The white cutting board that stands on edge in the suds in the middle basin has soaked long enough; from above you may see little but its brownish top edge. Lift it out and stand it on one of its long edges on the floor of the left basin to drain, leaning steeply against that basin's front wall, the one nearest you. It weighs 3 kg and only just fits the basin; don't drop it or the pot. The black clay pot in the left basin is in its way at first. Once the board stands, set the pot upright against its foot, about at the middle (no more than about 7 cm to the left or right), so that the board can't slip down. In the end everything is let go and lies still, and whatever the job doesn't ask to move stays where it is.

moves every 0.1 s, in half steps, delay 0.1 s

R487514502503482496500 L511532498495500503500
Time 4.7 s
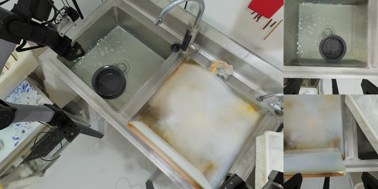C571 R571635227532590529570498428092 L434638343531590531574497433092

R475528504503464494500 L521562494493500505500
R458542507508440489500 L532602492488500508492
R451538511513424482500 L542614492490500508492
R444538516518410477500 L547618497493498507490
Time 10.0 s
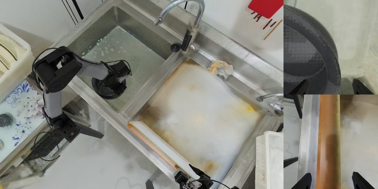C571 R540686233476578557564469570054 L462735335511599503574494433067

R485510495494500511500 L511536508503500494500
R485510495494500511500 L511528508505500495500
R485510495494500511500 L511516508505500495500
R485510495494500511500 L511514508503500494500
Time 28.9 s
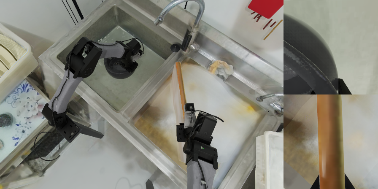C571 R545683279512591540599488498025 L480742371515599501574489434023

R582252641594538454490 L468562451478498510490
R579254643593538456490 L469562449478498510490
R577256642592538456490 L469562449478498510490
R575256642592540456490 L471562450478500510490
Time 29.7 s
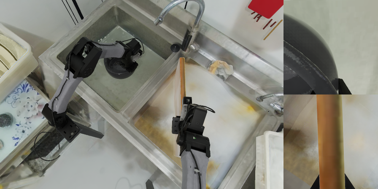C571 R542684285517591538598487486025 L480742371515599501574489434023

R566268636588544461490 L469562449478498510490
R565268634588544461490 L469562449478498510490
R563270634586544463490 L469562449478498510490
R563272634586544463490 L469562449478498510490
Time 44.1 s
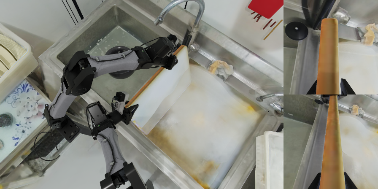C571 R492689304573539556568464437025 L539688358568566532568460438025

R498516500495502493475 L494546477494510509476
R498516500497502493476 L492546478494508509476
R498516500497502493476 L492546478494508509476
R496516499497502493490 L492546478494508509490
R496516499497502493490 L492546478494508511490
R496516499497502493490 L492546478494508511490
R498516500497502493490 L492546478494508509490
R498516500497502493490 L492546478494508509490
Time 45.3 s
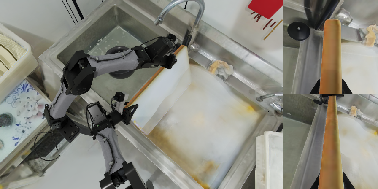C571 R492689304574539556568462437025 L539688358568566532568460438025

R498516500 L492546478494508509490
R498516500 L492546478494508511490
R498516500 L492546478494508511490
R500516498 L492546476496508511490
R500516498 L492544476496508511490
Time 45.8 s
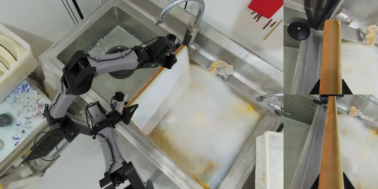C571 R492689304574538555567462437025 L539688358568566532568460438025

R505502497502502498490 L503516484499506504490
R507490495506502499490 L512486492504504499490
R514474492512502502490 L524446502512500490490
R518458491518502503490 L534408512517498483490
R518446489522502504490 L543378520523496476490
R518436491523504506490 L549352529526494468490
R513440496522504504490 L542356534525494466490
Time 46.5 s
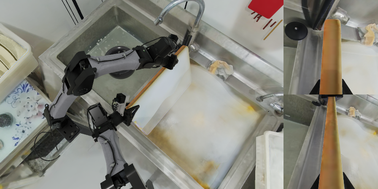C571 R494688302574537557568465435025 L540687357567568531568462437025

R508442499520504504490 L538360537525492466490
R506444501518504501490 L536362539525492464490
R506444503518504501490 L536362539525492464490
R506444503518504501490 L536362539525492464490
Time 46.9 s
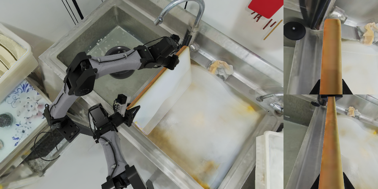C571 R494687302573537557568466435025 L541687356566568531568462437025

R506444503518504501490 L536362539525492464490
R506444503518502501490 L534362539525492464490
R506444503518502501490 L534362539525492462490
R504446503516504501490 L534362539525492462490
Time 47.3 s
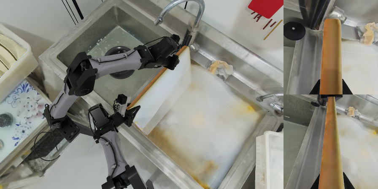C571 R494687302573537557568466435025 L541687356566568531568463437025

R503446505516504501490 L533362541525492462490
R503446505516504501490 L533362541525492462490
R503446505516504501490 L533362541525492462490
R503446505516504501490 L533362541525492462490
R503446505516504501490 L533362541525492462490
R503446505516504501490 L534362539525492462490
R503448505516504501490 L534362539525492462490
R503448505516504501490 L534364539525492464490
R503450505516504501490 L534364539525492464490
R503450505516504501490 L534364537525492464490
R501450504516504501490 L534364537525492464490
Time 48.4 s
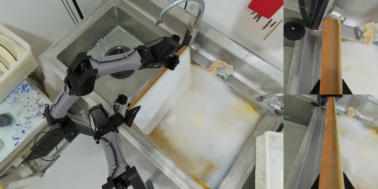C571 R494687301573537557568466435025 L541687356566568531568463437025

R501450504516504501490 L534366537525492462490
R501450504516504501490 L534366539523492462490
R501450504516504501490 L534366539523492462490
R501450504516504501490 L534366537523492464490
R501452506514504501490 L534366535523494462490
R501452506514504501490 L534366535523494462490
R503456507514504501490 L534366535523494462490
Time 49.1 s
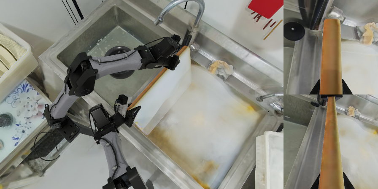C571 R495687301573538557568467435025 L541686356566568531568463437025

R501456506514504499490 L534366535523494462490
R501456506514504499490 L534366535523494462490
R501456506514504499490 L534368535523494462490
R503456507514504499490 L534368535523494462490
R503458507514504499490 L532370534523494464490
R503458507514504499490 L532370534523494464490
R503460507514506499490 L532370534521494463490
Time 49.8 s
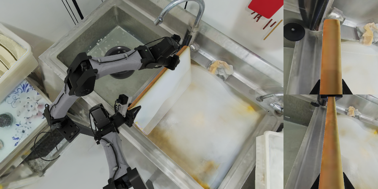C571 R495686301572538557569467435025 L541686356566568532568464437025

R503460507514506499490 L532370534521494463490
R503460507514506499490 L533370532521494463490
R503460507514506499490 L533372532521494463490
R503460507514506499490 L533372532521494463490
R503460507515506497490 L533372532521494463490
R503460507514506499490 L533372532521494463490
R503460507514506499490 L533372532521494463490
R503462507515506497490 L533374532521494463490
R505464507513506496490 L535376531519494461490
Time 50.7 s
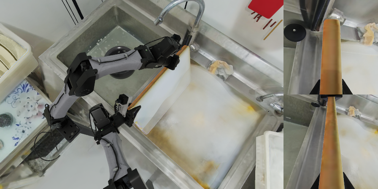C571 R495686302572539558569469435025 L541686357565569533569466436025

R505464505513506494490 L535380529517496461490
R506466503511506494490 L538382527517496461490
R506466503511506494490 L538382527517496461490
R506466503511506494490 L538380527517496461490
R508466503511506494490 L538382527517496461490
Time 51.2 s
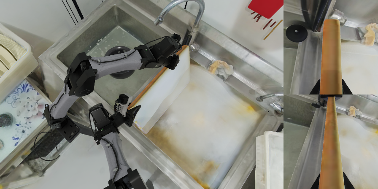C571 R494685302571539558570470435025 L541685357564569534569467436025

R508466503511506494490 L538382527518496459490
R508468503511506494490 L538382525516496458490
R506468503509506494490 L538382525516496458490
R506468503509506494490 L538382525516496458490
R506468503509506494490 L538382525516496458490
R508468503509506494490 L538382525516496458490
R508468503510506492490 L538384525516496458490
R508468503509506494490 L538386525515496460490
R506468503509506494490 L538386525515496460490
R506468503509506494490 L538386525515496460490
R506468503509506494490 L538386525515498460490
R515464497510504492490 L540346515519496453490
R524460490510500490490 L541306508522494447490
R532458483510496488490 L543286500523492443490
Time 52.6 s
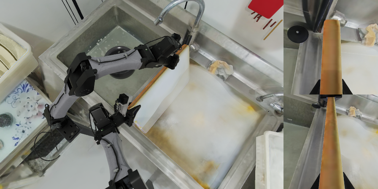C571 R495684302570539559571471435025 L540685357563569535571467437025

R536456480511494486490 L549266491523494439490
R536450482509492485490 L547252486524494435490
R535448486508488487490 L548240482524494433490
R535440484508484489490 L539230477524492433490
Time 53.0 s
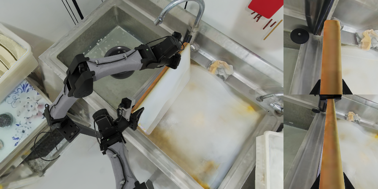C571 R499679297568535564573470439025 L542677356563567540573466441025

R534434482508478491490 L531226473522488435490
R531422477507474493490 L515228472520484437490
R525416474507468493490 L503232472519478439490
R516406468508464491490 L485236469518472438490
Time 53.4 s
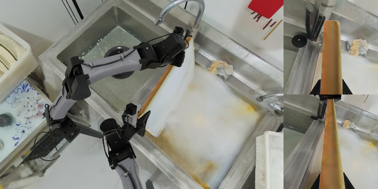C571 R506667290563531571578468446025 L542664352562563547577463448025

R508398465510460492490 L472238466516470438490
R497392463510460490490 L454246465516466438490
R486386463510458490490 L444256463513464439490
R476386465510456492490 L432274463513462441490
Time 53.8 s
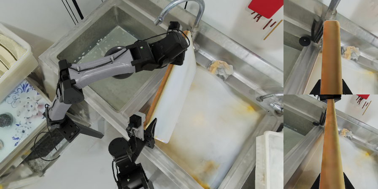C571 R509652279553528580583462458025 L536647346558559556581458460025

R468388466510456492490 L423292465512462445490
R457394470509458494490 L412312468511460449490
R445396476509458498490 L403328472510460455490
R430396485506460501490 L391352476509460463490
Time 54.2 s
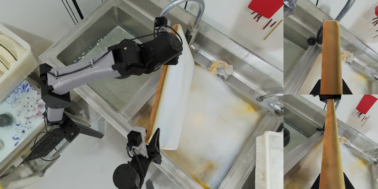C571 R508637266541526587586457472025 L523631337552556564584453473025

R416396493503458505490 L377368483505460470490
R399404506502462513490 L365390493507460483490
R388416514500466520490 L355410504507462493490
R377436536499470526490 L358434523510466502490
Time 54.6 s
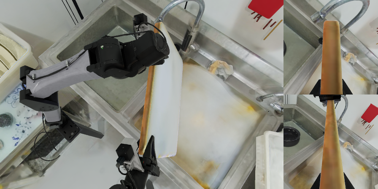C571 R500627262530529591589458484025 L507624334543560567587454485025

R369456559498476532490 L365452538512472510490
R365474583500478535490 L373468558513476517490
R362490597499480536490 L381484570514480521490
R366498608501478537490 L390496579514480521490
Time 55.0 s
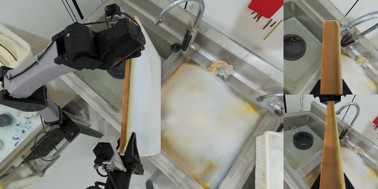C571 R483621268519534592594468492025 L485621340530566569593464493025

R369500616501478537490 L397500585512482523490
R376490622506474536490 L400498591512480521490
R383480627508472536490 L399496595511480518490
R389472628510466534490 L399498597509476516490
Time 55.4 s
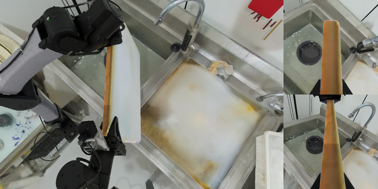C571 R473621279511537592597477497025 L471621351520569569596473499025

R393464631512462533490 L399500597509476516490
R398458632515460531490 L396500599510474514490
R401450630517458530490 L394498598508472512490
R403446629521456528490 L397498595510472510490
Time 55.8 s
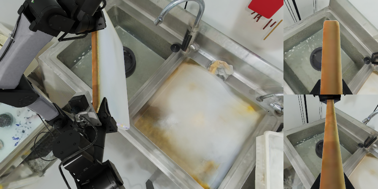C571 R463620295497540591598483510025 L452622366507573568597480512025

R407442627524456527490 L401496594511472508490
R412442622526456525490 L410496589513474505490
R417440619528458524490 L419496589514476503490
R424444612531460522490 L432498583514478503490
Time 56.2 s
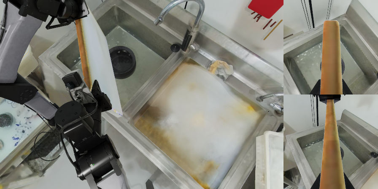C571 R456620307485541590596485523025 L435622376496573569595481525025

R430444605531462522490 L441500579516480501490
R433448598533462520490 L452504574516484501490
R436448594533464520490 L458508574514484501490
R439450586533464520490 L467512569514486501490
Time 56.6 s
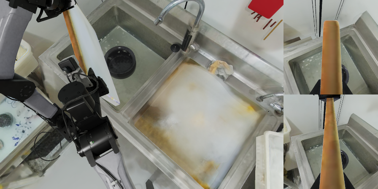C571 R452621315478541589594484531025 L425621382491571570592480532025

R440450582533466522490 L471516568512488500490
R445452575533468522490 L478520563512490502490
R447452569533470522490 L485520560512492502490
R453450558533472522490 L498520555510496502490
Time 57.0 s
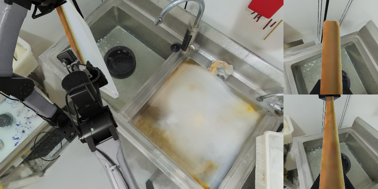C571 R449623321472540587592484536025 L418621386487569571590479538025

R454444551532474524490 L505516548510498502490
R457442545532476524490 L510512545510498500490
R457442545532476524490 L510512545510498502490
R457440545532476524490 L512512545510498500490
R457440545532476524490 L510512545510498500490
R457440545532476524490 L510512545510498502490
R457440545532476524490 L510512545510498502490
R454444551532476524490 L509526550508500503490
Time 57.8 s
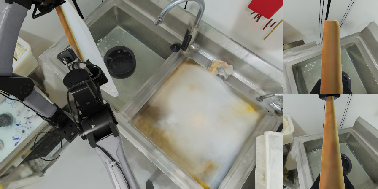C571 R449623322472540587591484537025 L417621387486569571590479538025

R452450552532476526490 L510542555505502505490
R451458546531478528490 L517564552501504506490
R451462536533480530490 L516580546499504508490
R451466525535478529490 L516586535499504506490
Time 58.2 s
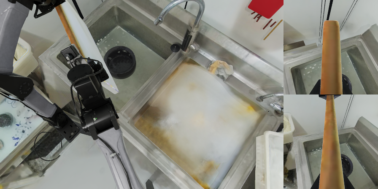C571 R449630326471543585591485539025 L416629391485570570590480540025

R450468519541478530490 L514584525503504507490
R449466513546474529490 L508580512507502505490
R450458505549472529490 L504572503511500504490
R454444496554462526490 L487566481511492504490
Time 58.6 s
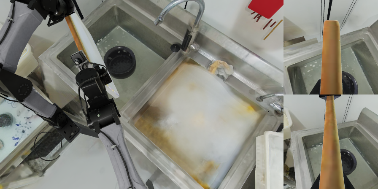C571 R449644328471545585591487538025 L417644393484573567590483540025

R460432486556454527490 L474562463509484506490
R465416479559444523490 L458556439507474507490
R471404472561436523490 L447556423504468509490
R471408468561434521490 L441560412502466511490
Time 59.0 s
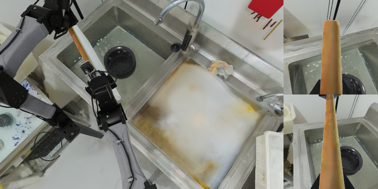C571 R450656327461544581586487549025 L411655387476571566585482550025

R470414466559432521490 L438568405499466514490
R462420464558434525490 L437572403497468518490
R456424461556436527490 L433574400494468521490
R446428460554442528490 L434576406494474521490
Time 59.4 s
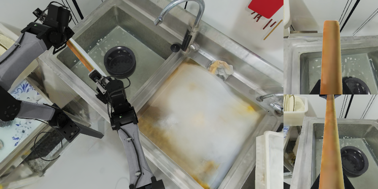C571 R453666322446544572574484565025 L402665373465570562573479565025

R440430460554448528490 L437578413494480521490
R432430459556456529490 L441576422494486519490
R428430460555462531490 L445574433494492519490
R426430462553466530490 L453574445494496519490
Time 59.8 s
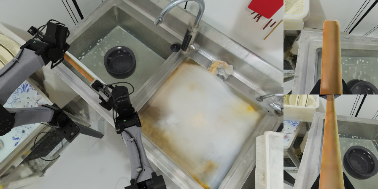C571 R450673316440543568568483571025 L396672363460570560567478571025

R427430466553468532490 L458574452493498517490
R434432474551470532490 L468576466493502517490
R438436482551472532490 L476578475491502517490
R443432488549474531490 L485576483490504519490
